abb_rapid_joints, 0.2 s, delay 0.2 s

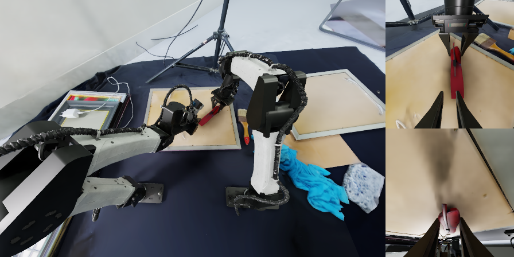R joints 11 138 119 -82 -15 54, 406 -107 35, -23 21 -95, -70 -72 1, 34. L joints -31 92 33 25 11 7, 328 -6 65, 59 -58 -56, -69 -72 1, 23. Camera 60 -4 543, 41 4 -91, 4 -100 -2
T_ROB_R: MoveAbsJ [11.0,138.5,118.8,-81.6,-14.7,54.0], vmax, fine, tool0;
T_ROB_R: g_MoveTo 34.2;
T_ROB_L: MoveAbsJ [-31.3,92.4,32.8,24.8,11.0,6.7], vmax, fine, tool0;
T_ROB_L: g_MoveTo 22.5;

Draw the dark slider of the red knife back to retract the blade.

T_ROB_R: MoveAbsJ [10.4,138.5,119.3,-82.4,-15.2,53.7], vmax, fine, tool0;
T_ROB_R: g_MoveTo 0.0;
T_ROB_L: MoveAbsJ [-34.5,99.8,40.5,25.3,9.7,5.7], vmax, fine, tool0;
T_ROB_L: g_MoveTo 21.5;
